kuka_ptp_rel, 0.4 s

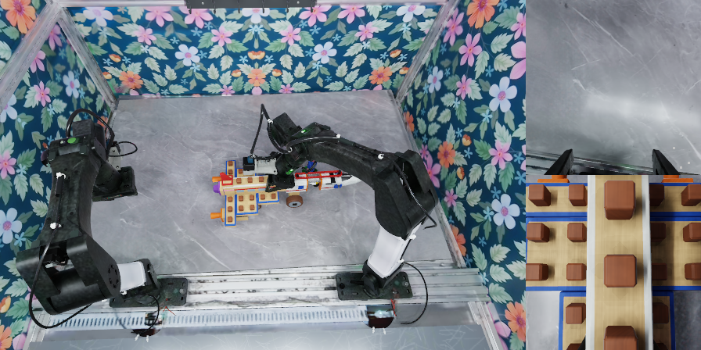R joints 36 102 78 -49 -21 -51, 275 -25 118, -2 44 -90, 100 2 -2, 32. L joints 15 73 66 -74 2 5, 224 365 173, 14 3 -99, 17 -98 -1, 56. Camera -148 10 877, 51 -2 -86, -3 -100 1

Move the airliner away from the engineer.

R: PTP_REL {A1 -0.44, A2 0.76, A3 -1.47, A4 1.66, A5 -0.21, A6 -0.48}
R: GRIP(0.0)
L: GRIP(55.8)
